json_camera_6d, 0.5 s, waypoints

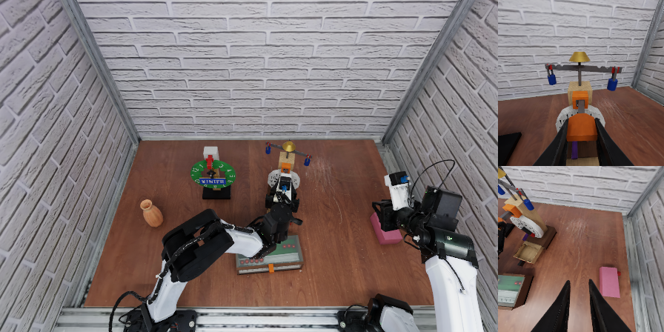R 375 110 747, -15 -21 97, 98 -16 12, 26. L 117 54 861, 19 -77 61, 98 14 -13, 33. Camera 896, 0 -62 -79
{"right": {"position": [0.375, 0.110, 0.747], "rotation": [-0.127, -0.965, -0.230, 0.980, -0.157, 0.121], "gripper": 0.026}, "left": {"position": [0.117, 0.054, 0.861], "rotation": [-0.019, -0.625, -0.780, 0.982, 0.135, -0.132], "gripper": 0.033}}

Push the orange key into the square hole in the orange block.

{"right": {"position": [0.375, 0.110, 0.747], "rotation": [-0.128, -0.964, -0.232, 0.980, -0.159, 0.121], "gripper": 0.026}, "left": {"position": [0.116, 0.053, 0.863], "rotation": [-0.009, -0.630, -0.777, 0.983, 0.136, -0.121], "gripper": 0.022}}
